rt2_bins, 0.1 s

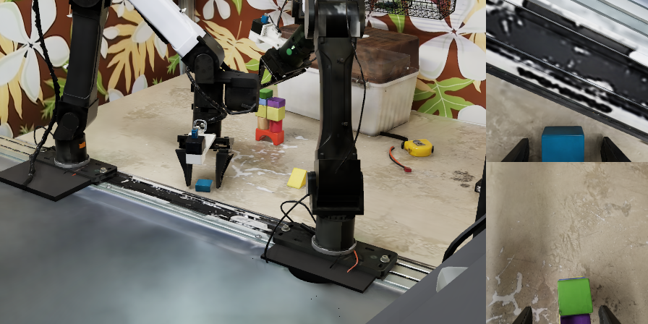R 358 48 145, 5 65 -76, 99 -10 -2, 52. L 79 22 17, -31 -14 -94, -41 91 0, 54. Camera -898 -725 592, 76 51 -40, 56 -83 0

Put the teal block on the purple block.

0 123 119 127 126 130 115 112 128 128 128 128 128 128 121
